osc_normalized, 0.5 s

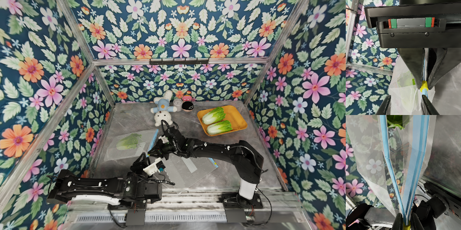R 195 181 185, -7 89 -44, -32 -44 -84, 11. L 163 200 215, 97 -3 -24, -23 -40 -89, 36. Camera -124 52 890, 64 1 -77, 0 -100 -1

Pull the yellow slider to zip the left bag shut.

[0.003, -0.003, 0.001, -0.003, 0.001, -0.004, 1.00, 0.000, 0.000, 0.002, -0.007, -0.004, 0.000, 0.28]
